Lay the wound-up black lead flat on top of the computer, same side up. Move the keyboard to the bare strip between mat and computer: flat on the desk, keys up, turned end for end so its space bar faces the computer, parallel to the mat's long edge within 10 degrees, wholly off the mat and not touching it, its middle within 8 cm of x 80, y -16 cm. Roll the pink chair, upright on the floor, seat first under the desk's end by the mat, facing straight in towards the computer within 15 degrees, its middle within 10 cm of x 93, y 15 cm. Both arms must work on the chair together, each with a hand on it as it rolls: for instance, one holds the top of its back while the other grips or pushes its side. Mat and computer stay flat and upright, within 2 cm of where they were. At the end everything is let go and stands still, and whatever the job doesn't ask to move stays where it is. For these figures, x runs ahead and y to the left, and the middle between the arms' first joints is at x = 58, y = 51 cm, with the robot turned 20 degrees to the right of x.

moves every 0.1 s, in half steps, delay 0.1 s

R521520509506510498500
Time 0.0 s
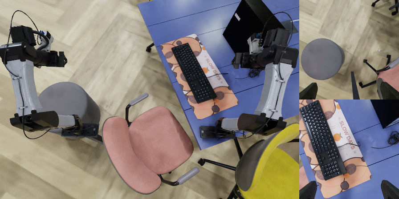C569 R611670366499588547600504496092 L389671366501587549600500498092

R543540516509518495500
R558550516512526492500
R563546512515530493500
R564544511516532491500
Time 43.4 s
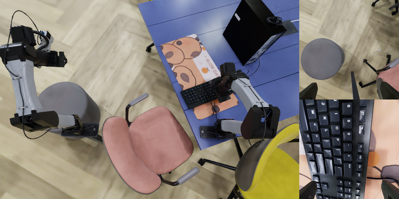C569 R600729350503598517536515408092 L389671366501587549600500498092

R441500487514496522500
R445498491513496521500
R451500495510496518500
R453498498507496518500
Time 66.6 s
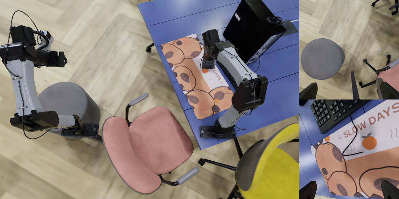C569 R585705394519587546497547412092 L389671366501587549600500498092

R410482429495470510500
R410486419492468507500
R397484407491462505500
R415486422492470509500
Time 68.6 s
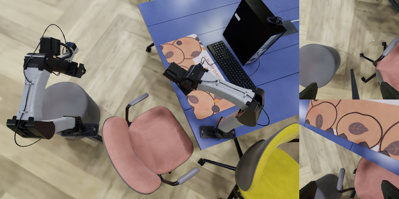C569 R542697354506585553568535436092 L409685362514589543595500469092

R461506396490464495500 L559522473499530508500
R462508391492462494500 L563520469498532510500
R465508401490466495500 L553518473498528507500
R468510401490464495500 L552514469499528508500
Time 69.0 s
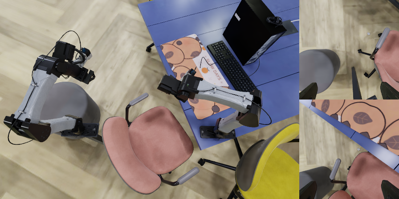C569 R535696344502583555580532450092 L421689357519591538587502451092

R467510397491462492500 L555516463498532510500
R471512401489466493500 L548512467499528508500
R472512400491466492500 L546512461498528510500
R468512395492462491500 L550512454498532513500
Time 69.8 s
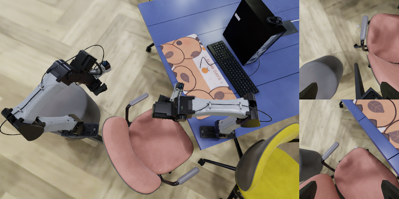C569 R526697326495580559595522479092 L438691346525592529565507424092

R481502401493466495500 L540500461501528510500
R483502394495464491500 L545494454503532510500
R484502401492468494500 L537490460504526507500
R482504399495466494500 L536490459505526506500
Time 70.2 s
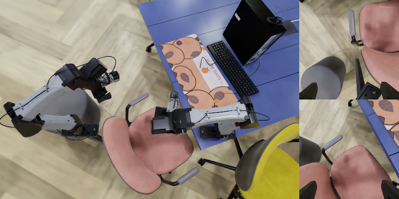C569 R521696313488578562599516499092 L446692335524595521546508412092

R484502395496464493500 L536490453505530506500
R486504401495468494500 L533490459505526506500
R488504400493468492500 L530490456505526506500
R487504395495466491500 L531492450507528508500
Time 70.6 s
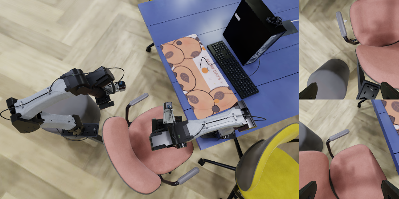C569 R517696304481576563598512515092 L451692328524595518531510406092

R488504397496468493500 L526492454505526506500
R488508394496468493500 L525492455505524506500
R489508391498468491500 L524490451507526505500
R491506392496468493500 L524490448507526505500
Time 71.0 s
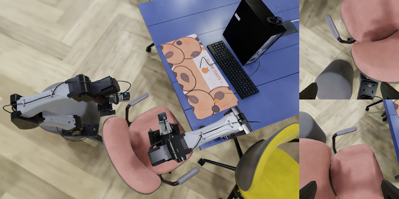C569 R512696292474573563595507532092 L456692318523596514512512401092

R493510387498468491500 L520490449507526505500
R493512387498468491500 L517492449507526505500
R494516382498466491500 L515492447507526505500
R504514410495476491500 L512492468507516502500
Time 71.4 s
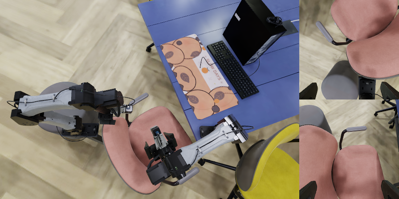C569 R506697278465570563588501547092 L458692307522597512493514401092

R507516410493476492500 L511490467507516502500
R505516401493476492500 L510490460508520503500
R502522382496470493500 L510490447508526503500
R509522403495476491500 L510492465507516502500
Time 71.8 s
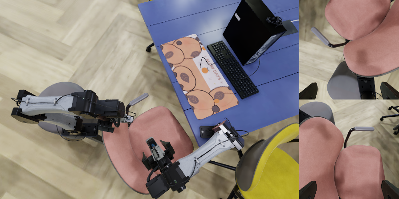C569 R502699268459567562582498557092 L459692300520597511479516403092

R512524406495478491500 L507492465507516502500
R509522400493478492500 L506494458507520502500
R509528384496474493500 L506494445507526502500
R520526404495478491500 L504494462506518500500
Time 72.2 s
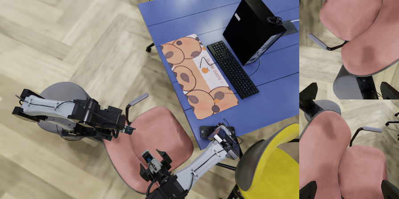C569 R499702257454565560576494565092 L460692292519598511466517407092

R523530407495478491500 L503496463507518499500
R520530401493478492500 L499500456508520501500
R519536387495476491500 L497502444510526502500
R524532405495480491500 L502502462507518502500
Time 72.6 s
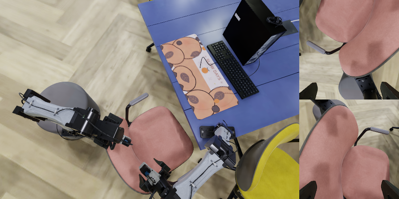C569 R497706246449563558569490572092 L459693283519598510453518413092

R529538407493482492500 L500504463507516499500
R529540404492482494500 L496508456507520499500
R528548392493478492500 L493514443508526501500
R533542409492482491500 L499514462508518501500
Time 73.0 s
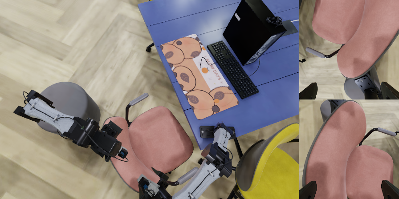C569 R496711236444561556563486577092 L457694275519598510442520421092

R535546412492482491500 L495526460508518501500
R537548411491484492500 L490538451510522499500
R537556405491482492500 L482548445511528504500
R545562411491482492500 L477562451512524505500
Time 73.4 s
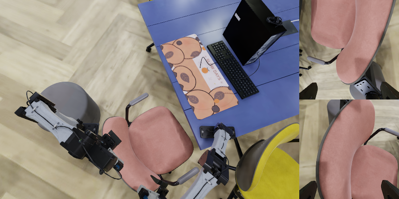C569 R495718227441560554557484581092 L456697266521597509431521431092

R550556423489484491500 L480564462511520504500
R552546437489488491500 L480560470510518502500
R554546449492490488500 L485550479510514502500
R551544459494492487500 L491534492508508501500
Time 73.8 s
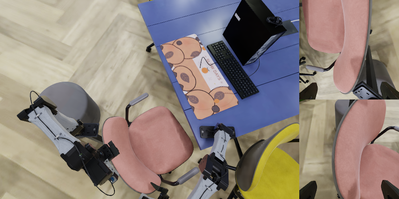C569 R496723220437560549552486584092 L453706258521597509422522441092

R549540466495492485500 L493532495508506501500
R546534468494494487500 L495532497507504499500
R548530470494494487500 L493534495507504499500
R548530470494494487500 L493530498508504501500
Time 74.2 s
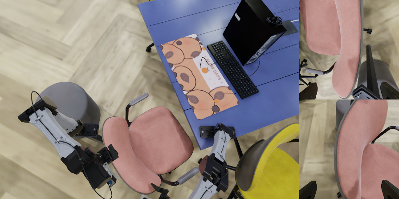C569 R496724219436560549551486585092 L451710256521597509420523444092

R548530470494494487500 L494528500507504502500
R541524471492496488500 L496526498506502500500
R527516482491500492500 L494528500506502500500
R513512494492502494500 L494528500506504500500
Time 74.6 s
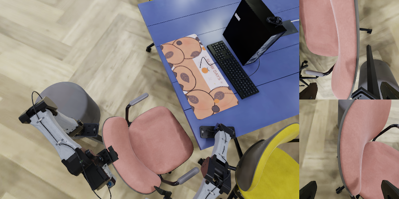C569 R501727215436562546548484586092 L451713255522597509419523446092

R504508502495504497500 L494522502507502502500
R501500502 L497516505507502502500
R498496501 L498514504506500500500
R497494503 L498512504
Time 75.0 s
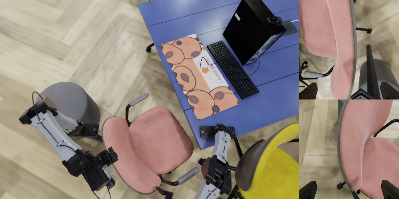C569 R502729215439564546548485586092 L450715254521597509418523447092

R497494503 L497512505
R497494503 L498512507
R498494501 L500510506
R498494501 L501506502
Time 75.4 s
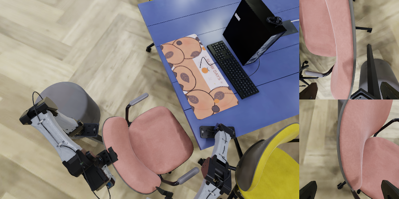C569 R502729215439564546549485586092 L450715255521597510418523447092

R498494501
R500494500
R500494500
R500494500
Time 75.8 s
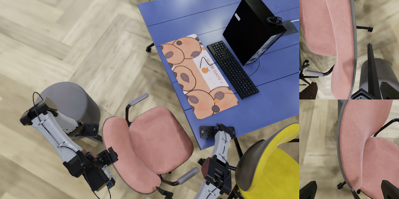C569 R502729215439564546549485586092 L450716255521597511418524447092

R497494500
R497494500
R499494498
R499494498
R499496498
R497496500
R497496500
R500496500
R499496498
R499496498
hold
R499496498
R499496498
hold
R488512508 L507520502
R476526518 L517542504502502499500
R471538530 L516556510
R468540543506498495500 L515556514
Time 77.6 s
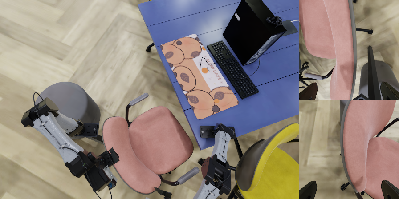C569 R500731214437564544549489586092 L451721254523597510419524447092

R479524534508498493500 L511534516
R482516528508496493500 L511528516
R483516520505496496500 L513528512
R483520523505496496500 L513532515
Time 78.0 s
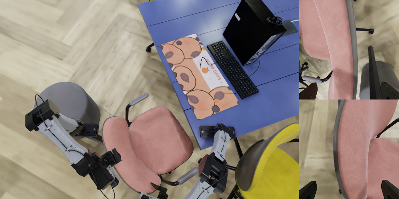C569 R496736218437564544549488586092 L453728254523597510418524448092

R488516523506498495500 L509522513
R491512521506498495500 L509516513
R490512516505498496500 L511514509
R490514516 L510516512
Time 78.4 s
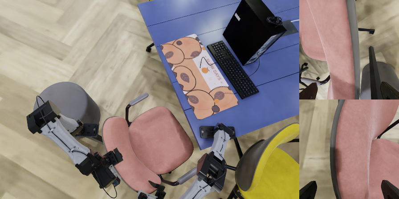C569 R493738220437564545549488586092 L454732255522597510418524448092

R490516519505498496500 L508518512
R491520521505498496500 L508516512
R491520521506498495500 L508516512
R494514518506498495500 L508512512
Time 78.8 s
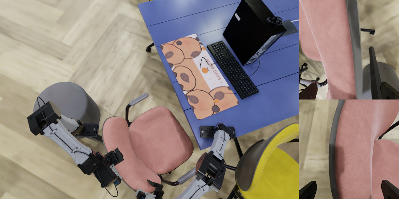C569 R492739221437564544549488587092 L454734256522597511418525448092

R498510513505500496500 L506506510
R501512510505500496500 L506502510
R501510510505500496492 L507500508501500502492
R501510510505500496492 L507500508501500502492
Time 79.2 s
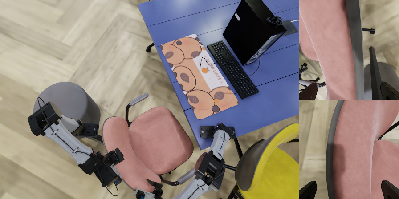C569 R491740222437564544549488586092 L454736256522597511418524448092

R501510510505500496484 L507500508500500500484
R499510508503500497484 L505498506500500500484
R501510507503498497484 L503498503500500500484
R502510506505498496484 L501498502500500500484
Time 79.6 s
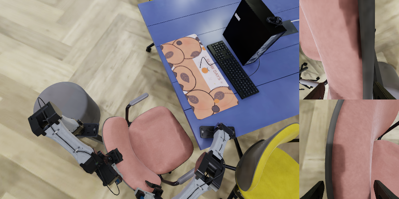C569 R491740223437564545549487586069 L455736257522597511418524448068

R503508503503498497484 L502498499500500500484
R500504500499500498484 L502498499500500500484
R500504500499500498484 L502498499500500500484
R500504497497500500484 L497500497498500501484
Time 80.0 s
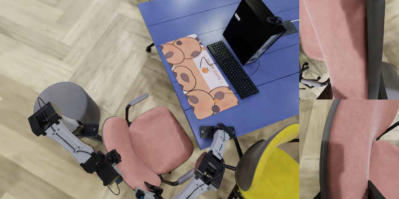C569 R491740224438564546548485586047 L455736257523597512418526449046

R500504497497500500484 L497500497498498501484
R500504497497500500492 L497500497498496501492
R500504497497500500492 L497500497497496500492
R500504497497500500492 L497500497497496500492
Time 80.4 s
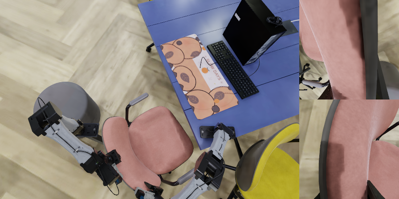C569 R491740224438564546548485586046 L455736257522597512417525451044

R500504497
R500504497
R500504497
R500504497
R500504497
R500504497
R500504497
R502502509 L502500509500498500490
R506500519500500500490 L506500519500500500490
R510502536 L511500535
R512502551500506500490 L516500552500504500490
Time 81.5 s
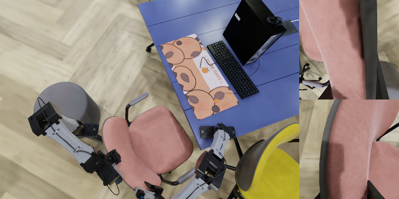C569 R491740224437563545546484587046 L456736258523597512417525450044

R514502569500508500490 L521500577503506500490
R518502582499510498490 L526500591503506500490
R520502591497512500490 L529500602504508502490
R521502592496512498490 L530502603506508500490
